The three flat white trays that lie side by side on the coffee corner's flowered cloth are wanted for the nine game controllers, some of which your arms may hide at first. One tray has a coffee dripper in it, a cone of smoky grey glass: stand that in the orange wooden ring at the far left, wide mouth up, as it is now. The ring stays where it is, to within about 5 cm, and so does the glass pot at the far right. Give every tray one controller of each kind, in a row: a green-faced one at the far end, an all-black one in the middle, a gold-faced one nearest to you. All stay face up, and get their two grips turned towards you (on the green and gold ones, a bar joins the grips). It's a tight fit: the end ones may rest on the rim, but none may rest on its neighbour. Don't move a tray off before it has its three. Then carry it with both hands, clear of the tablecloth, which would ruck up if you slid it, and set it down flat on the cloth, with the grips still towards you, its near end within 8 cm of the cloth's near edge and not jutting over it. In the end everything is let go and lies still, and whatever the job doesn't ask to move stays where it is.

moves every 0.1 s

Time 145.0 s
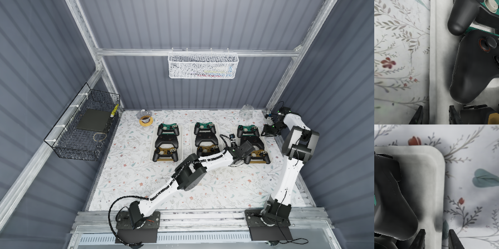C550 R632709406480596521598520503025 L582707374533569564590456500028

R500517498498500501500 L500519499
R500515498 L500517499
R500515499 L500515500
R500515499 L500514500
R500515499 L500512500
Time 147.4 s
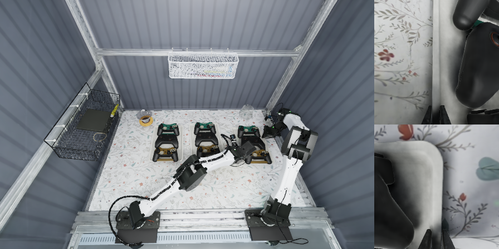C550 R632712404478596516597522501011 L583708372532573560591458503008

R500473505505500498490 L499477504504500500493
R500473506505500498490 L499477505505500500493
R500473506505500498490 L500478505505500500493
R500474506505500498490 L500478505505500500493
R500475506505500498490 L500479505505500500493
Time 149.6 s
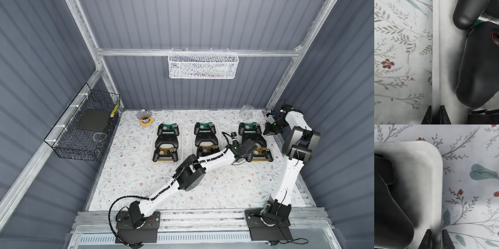C550 R632704405479596519598521502011 L582703373532571563591458501009

R500503488503500499490 L502498480501500497493
R499501475504500498490 L500497468501499497493
R501492469505500496490 L503491462502499495493
R502485471506499495490 L505488463503499495493
R502484471506499495490 L504488463503499495493
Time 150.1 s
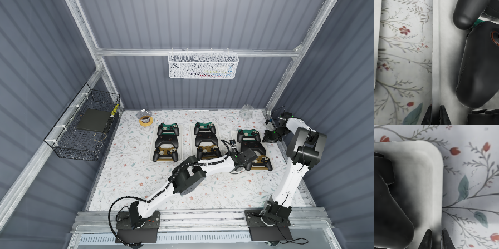C550 R628707392476596518597524501011 L578704360530573562592461501009

R501489470505499495490 L503493462503499495493
R500495468504499496490 L501498462501499496493
R499497466503499496490 L501499460501499497493
R500498465503499496490 L501500459501499497493
R499498466503499497490 L500500461
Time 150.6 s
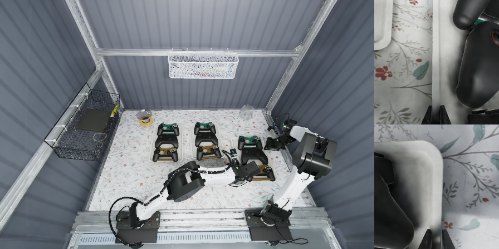C550 R626706376477596518597523502011 L576703344531572562592460501009

R499498465502499497490 L499500460
R498498464502499497490 L498500459500498498493
R498499466502499497490 L498501461
R498504467502499497490 L500505461
R498509469502499497490 L499509463500498497493
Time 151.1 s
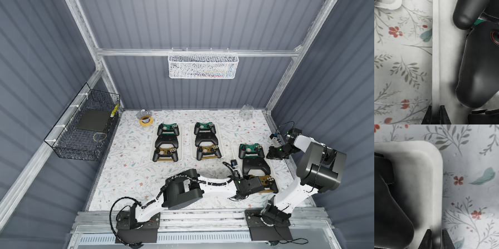C550 R624705361478596519598522502011 L574703329531571563591459501009

R499516481502499497490 L501515475500498497493
R501520492502500498490 L503518486500499497493
R504521501 L505519496
R504523502501500498490 L506521499
R504520502 L506518499500499498493
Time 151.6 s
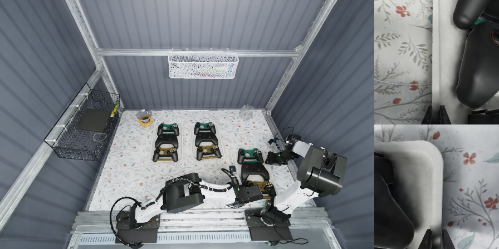C550 R622709356477596519597522502011 L572707324531572563591460501009

R504517502 L506516499
R505514502 L507514499
R506514502 L507513499
R506513502 L508513499
R506513502 L508513499
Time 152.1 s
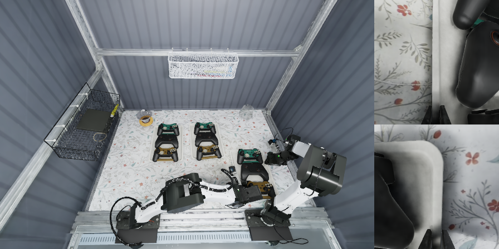C550 R622710357477595520597523503011 L572708324531571563591460501009

R506513502 L507512499
R505511501 L506509499
R504506500499500499514 L504503499500499499517
R504502499499500499513 L502499499500499499517
R503501498498500500511 L501499499499499499514
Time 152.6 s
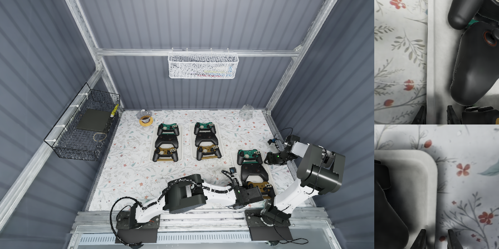C550 R624712359481595523598518506023 L574709324533570563590457501024

R497501491495502503500 L495502500
R497498489494503504500 L492501499499499503500
R496494487493503504500 L490499497499499503500
R497487485493503504500 L487493494499499503500
R498480482492503505500 L485488490499499504500
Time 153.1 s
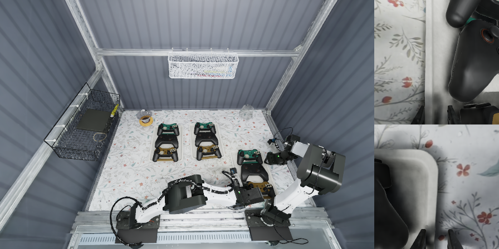C550 R624712359481596522598518507023 L574709323533570563590457501024

R498473480492504505500 L480482485499498504500
R496468478492504506500 L476475483499498505500
R489460481492503506500 L468464480498498504500
R484453483491502506500 L461457478498498503500
R474459492491502506500 L455464495496498503500
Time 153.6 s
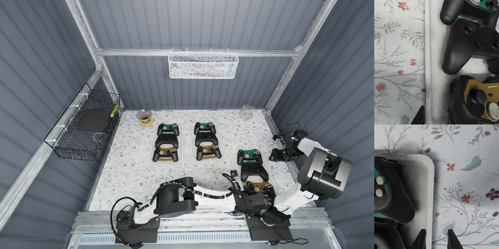C550 R626699359483596522598516507023 L570696314535570562590456499024

R466468499491502506500 L453473513494498503500
R462480499490503506500 L456486524493499504500
R462488499489505507500 L458500532491501507500
R465492501489506506500 L461506532490503507500
R465496503489506506500 L464509531490505507500
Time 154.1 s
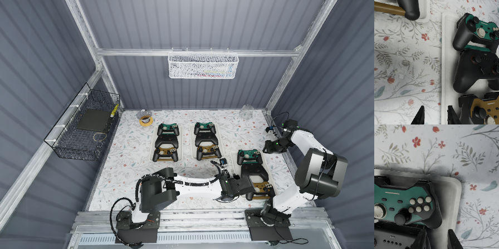C550 R615692367482596522598515512023 L557689326532574559590457505024

R473500498489507506500 L473508520491505505500
R473502497488507506500 L475505519491506504500
R472501498488507505500 L473505519490506504500
R469499503488506504500 L469505523489507504500
R473500498488505504500 L472505519491505503500
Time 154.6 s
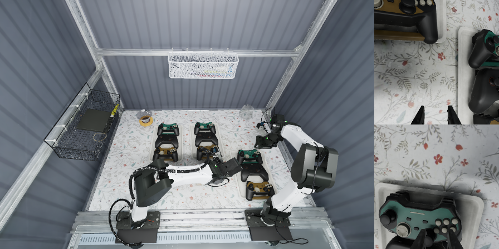C550 R604692374481596519598517512023 L549690339531579553592460506024

R474500497487506504500 L472506518490506504500
R474501496487507504500 L471507518489506504500
R470501500486506504500 L468506521488507504500
R475501495487505504500 L472504515489505503500
R475501495487506503500 L474502515489506503500
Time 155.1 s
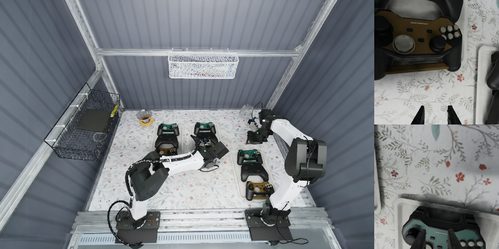C550 R595692380480597516598518512023 L539692352528584546593464508024

R475501494486506503500 L476500515489507502500
R471500499486506502500 L474499521488507502500
R477501494487505502500 L478500516490505501500
R477502493486505502500 L477504515488505502500
R477501492485506502500 L476510514486506503500
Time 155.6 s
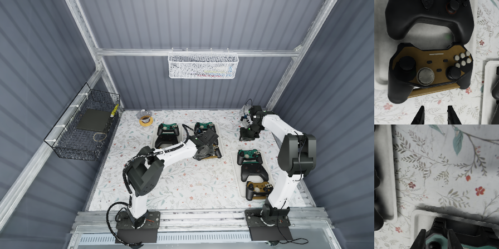C550 R586692386480597512598519512023 L531689362530587540593465507024

R473501498485505502500 L474512519485507503500
R478502492486505501500 L478512512487505503500
R477502490486505501500 L477513511486505503500
R478502491485505501500 L477511511485506503500
R474501497485505501500 L475510518484506502500
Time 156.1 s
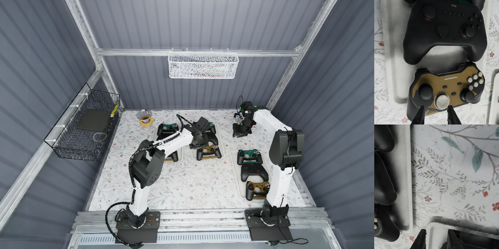C550 R576691393479597510597519512023 L524689374529590532594467507024

R471504499486504500500 L469511523484505502500
R471506497485504500500 L469512521484506501500
R473507496485505500500 L473513518483506501500
R478511496486505500500 L478516515485506500500
R484514492487505500500 L483518511487506499500
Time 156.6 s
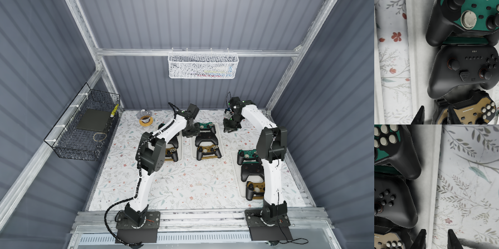C550 R564693402479597508597520513023 L514690392529593524595469507024

R488515489488505500500 L486520504488505499500
R491513488488505500500 L489518502489504499500
R492510488489505500500 L491515501490503498500
R494507487490505500500 L493512497491503498500
R496508483489505500500 L494514494491502498500
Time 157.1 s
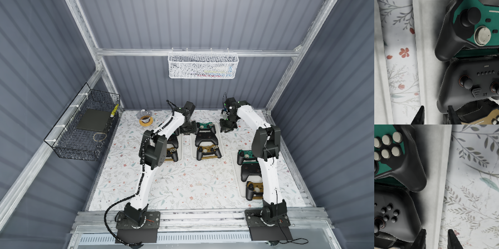C550 R561697405479597507597520512023 L511694397529593520595469504024

R498509482489504500500 L495515492492501498500
R499511483489504500500 L497517492492501498500
R499512483489504500500 L496518493492500498500
R498513483490504500500 L496520494492500498500
R498513484490504500500 L496521495493500498500
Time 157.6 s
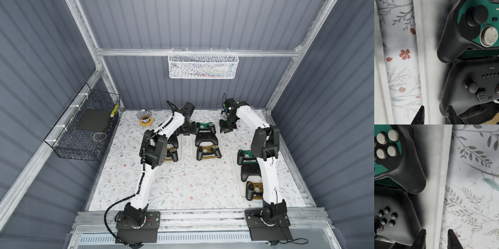C550 R560699405479598506597520512023 L510696398529594519595470504024

R498512483490504500500 L497518494493500498500
R499511481489504500500 L497514493493500497500
R500511480489504500500 L496514491493500498500
R500511480488504500500 L496514490492500498500
R500511480488504500500 L496514490492500498500
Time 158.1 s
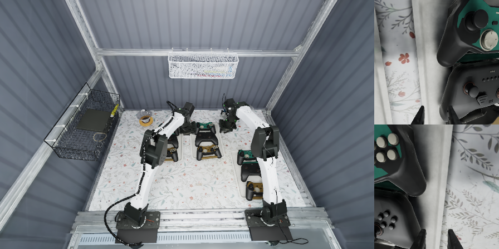C550 R560700405479598506597521511023 L511696399530593520595469503025

R500509481489503500500 L496514489492500498500
R499505483491502500500 L495513490493500499500
R499500488494501500500 L496511490494500500500
R499499492497500500500 L499507492496500500500
R500498497 L500503495
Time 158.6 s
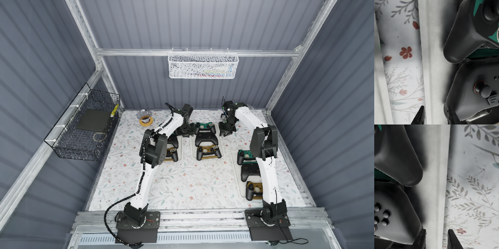C550 R560702400479598498598521506023 L509700397531594514594468505025

L500501498
R501498501
R501498502
R501498502
R500498502
R501498502
R501498502
R500498502
R500498502
R500499502
R500507505502500500500 L500507503
R499517508504500501500 L500516505502500499500
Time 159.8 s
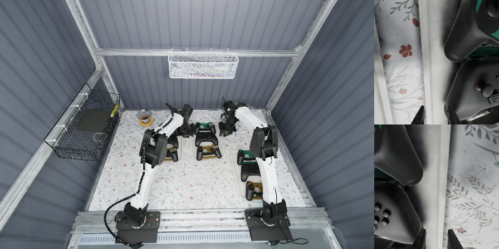C550 R560702401479598498597521507023 L509701396532594514594467505025

R500523506 L500522505
R500526502501500500500 L500525504501500500500
R500519503 L501518506
R499516504 L501515507
R500517501500500500500 L501512506
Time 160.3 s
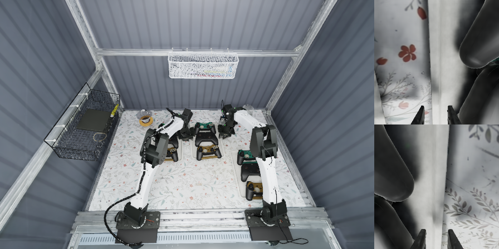C550 R559710401478598499597522507023 L509709395531594512595468506025

R500515499 L501511506
R500513499 L502508506
R499514498 L502508505501500500500
R500513496 L501506504
R500511497498500499500 L501504504
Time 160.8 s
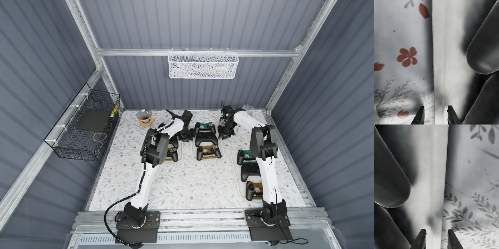C550 R559711401478598500597522507023 L509711395531594513595468506025

R501510497 L501502504
R501509497 L502502504
R501509498 L502502504
R501509497 L501502504
R501509498 L501502505
R501506498 L501502504
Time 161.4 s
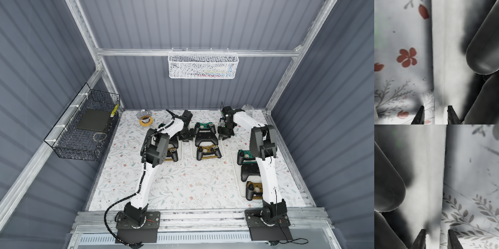C550 R559713401479598499597521507023 L509711395531594513595468506025

R501503499 L501502504
R501503499 L500502502
R501503499499501500477 L500502501500500500476
R501504499499500500477 L500502500500500500476
R501503499499500499489 L499501500500500501491
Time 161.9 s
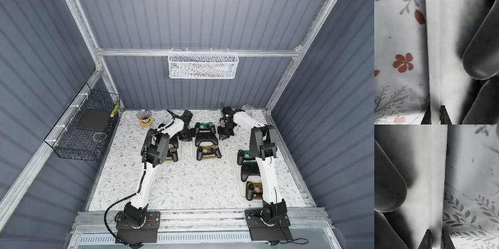C550 R559713401478597499597523507011 L510712396532594513594467506010

R502503499499500498489 L499501500500500501492
R502503499499500499489 L499501500500500501492
R502503499
R502498497 L498496498
R501493494497500498490 L498491496498500502492
R501486494497500498490 L498484496
R501480494 L499477496
R501475496499500499490 L499472498500500501492
R500471499 L499468500502500500492
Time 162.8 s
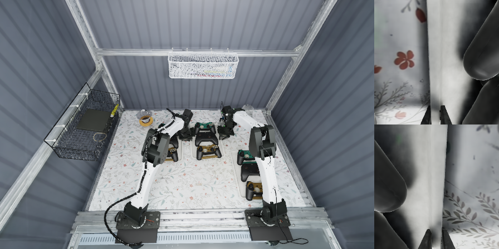C550 R559712400477597496597523506011 L510710396532594511594468507010

R501473501 L500470501
R501475501503500499490 L500473503504500500492
R501477501503500499490 L499474503504500500492
R501478501503500499490 L499474503504500500492
R501478501504500499490 L500475503505500500492
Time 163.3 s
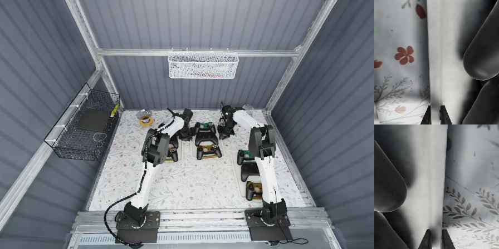C550 R559711400477597495597523506011 L510709395532594509594468508010

R501478501504500499490 L500475504505500500492
R501478502504500499490 L500475504505500500492
R501479502504500499490 L500476504505500500492
R501480503504500499490 L500478505505500500492
R501483504505500499490 L500480505505500500492
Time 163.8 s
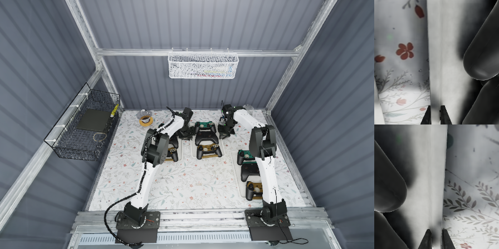C550 R559708400477597495597523506011 L510706395531594510594468507010

R501488504504500499490 L500486505504500500492
R501496502 L500493504
R501503501
R500507500 L500504501
R500507500 L500504501
R500507500 L500504501
R500506500 L500504501
R500506500 L500503501
R500506500 L500503501
R501506500 L500503501
R500506500 L500503501
R500506500 L500503500
R499506494501500500490 L502502494502500499492
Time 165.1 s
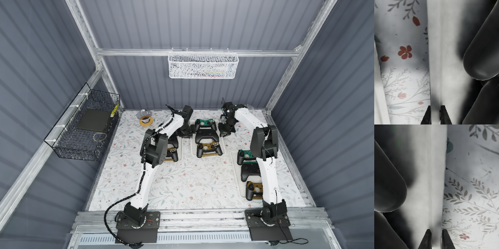C550 R559704401478597499597522507011 L510703396531594513594468506010

R498505488503500501490 L504501487503500498492
R499505472 L505501472503501498492
R500494463503501501490 L507492462503501497492
R501483468505501501490 L507483467505501496492
R501480470506501501490 L507481470506501496492
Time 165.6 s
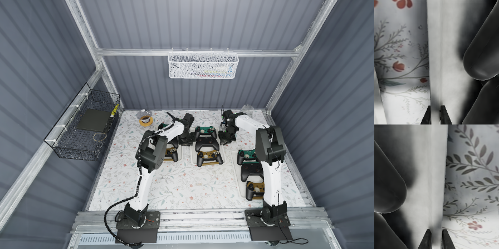C550 R559708387479598497597522506011 L509706383530595512595470506010

R501485468505502501490 L506486469506501496492
R501492464503502502490 L506492465503501496492
R501495459 L506495461501501496492
R501495459501502502490 L506495461501501496492
R501494462 L505495463502501496492
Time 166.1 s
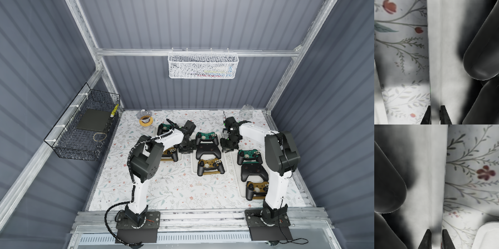C550 R559707372479598499598521505011 L510705368530595513595470505010

R500494460 L505495461501501496492
R501495459501501502490 L505496460501501497492
R501496460 L505498461500501497492
R501497458 L505499459500501496492
R500498456500501502490 L504500458500501496492
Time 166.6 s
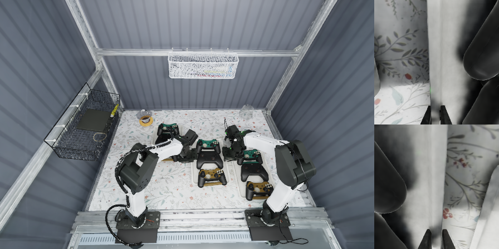C550 R560706356479598500598521505011 L510703353530595514595470504010

R500499458 L504501460500501496492
R500503461 L505505462499501496492
R499508465 L505509465500501496492
R499514475 L505516475499500497492
R498517485 L504519485499500497492
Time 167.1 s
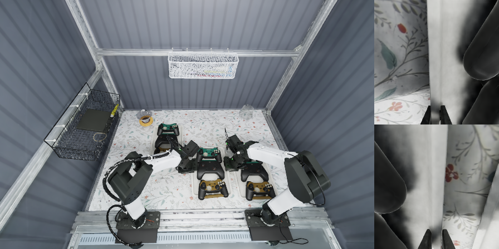C550 R560708344479598501598520505011 L510705340530594514595470503010

R499519493 L504520494499501497492
R500521494498501502490 L503523495499501497492
R501519491496501501490 L502521493497501497492
R502515489495501501490 L502518491495501498492
R502510488495501501490 L502513491495501498492
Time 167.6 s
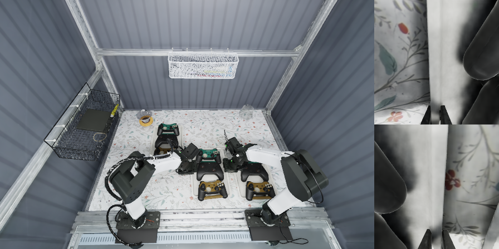C550 R560711344479598503598521505011 L510709341529594516595470503010

R502509488495501501490 L502512491495501498492
R502509488495501501490 L502512491496502498492
R502509488495501501490 L502512491496502498492
R502509488495501501490 L502512491496502498492
R502509488495501501490 L502512491495501498492
R503507489495501501514 L501510492496501498516
R503504491495501501513 L500507494497501499516
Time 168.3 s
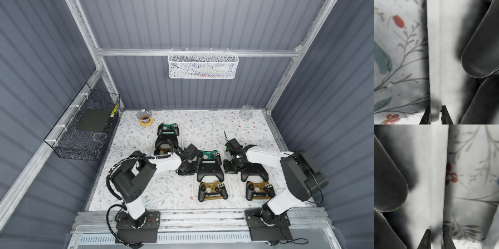C550 R560713342479598501598521504018 L511710340531594515595468503018

R502501493496500501511 L497503495498501500513
R503501493496500500500 L494504491496501501500
R504497491495500500500 L490502488494501503500
R506494490495500499500 L488499486494501503500
R507487489494500499500 L486492484493501504500
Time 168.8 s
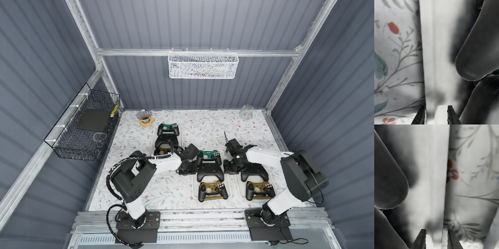C550 R561713341480598499598520504023 L511710341532593516594467503024

R508479490495500500500 L485485483493501504500
R506469494496500501500 L482478482493501504500
R505461497498500502500 L481473483493501503500
R498448508502500504500 L478461485494501503500
R490438518505500506500 L476453485494501502500
